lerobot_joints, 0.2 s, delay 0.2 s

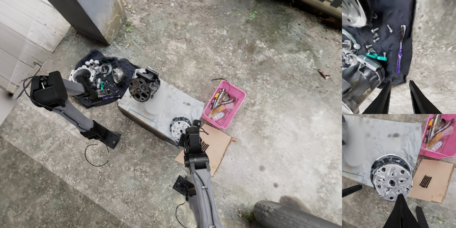R joints 36 78 53 -40 2 23, 253 -121 354, 35 24 -91, 26 -95 -15, 0. L joints 50 117 39 0 -1 90, 182 540 135, 11 16 -98, -64 -75 -20, 38. Camera 188 -55 1119, 15 9 -98, 52 -86 0
{"right_j1.pos": 36.3, "right_j2.pos": 77.9, "right_j3.pos": 53.2, "right_j4.pos": -39.9, "right_j5.pos": 1.7, "right_j6.pos": 22.9, "right_grip.pos": 0, "left_j1.pos": 50.1, "left_j2.pos": 116.9, "left_j3.pos": 38.7, "left_j4.pos": 0.0, "left_j5.pos": -0.5, "left_j6.pos": 90.0, "left_grip.pos": 41}

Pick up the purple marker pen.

{"right_j1.pos": 36.4, "right_j2.pos": 77.9, "right_j3.pos": 53.2, "right_j4.pos": -39.9, "right_j5.pos": 1.7, "right_j6.pos": 22.9, "right_grip.pos": 0, "left_j1.pos": 50.4, "left_j2.pos": 127.5, "left_j3.pos": 42.5, "left_j4.pos": 6.4, "left_j5.pos": -2.5, "left_j6.pos": 94.6, "left_grip.pos": 40}
